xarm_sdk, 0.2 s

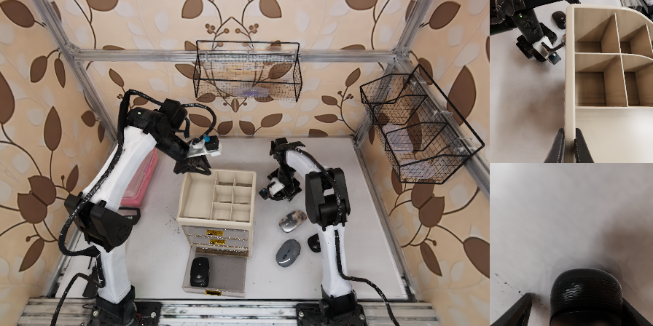R 429 -195 14, 0 1 -100, 80 60 1, 81. L 334 64 278, -5 -63 -77, -100 8 0, 9. Camera -129 -58 883, 63 1 -78, 1 -100 -1
right.set_servo_cartesian([429.2, -194.5, 13.6, 179.7, -0.7, 127.2])
right.set_gripper_position(739)
left.set_servo_cartesian([333.6, 63.5, 278.3, 180.0, -39.3, -94.4])
left.set_gripper_position(83)

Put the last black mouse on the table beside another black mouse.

right.set_servo_cartesian([423.4, -194.1, 81.1, 175.0, 1.5, 126.7])
right.set_gripper_position(749)
left.set_servo_cartesian([333.7, 63.5, 278.3, 180.1, -39.3, -94.4])
left.set_gripper_position(26)
